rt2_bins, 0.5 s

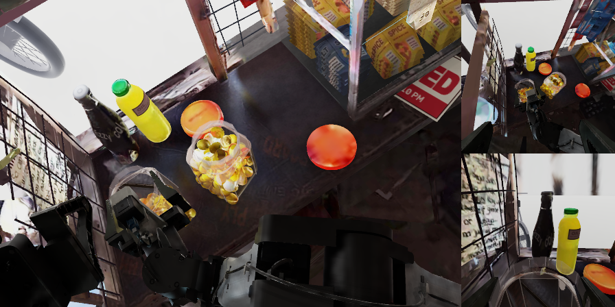R 321 211 138, 95 29 4, 29 -96 1, 81. L 175 199 425, 78 -10 -62, -4 -99 11, 92. Camera 16 -8 744, 46 7 -88, -24 -95 -21

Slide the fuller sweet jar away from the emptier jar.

0 127 128 137 129 128 130 0 128 128 128 128 128 128 0
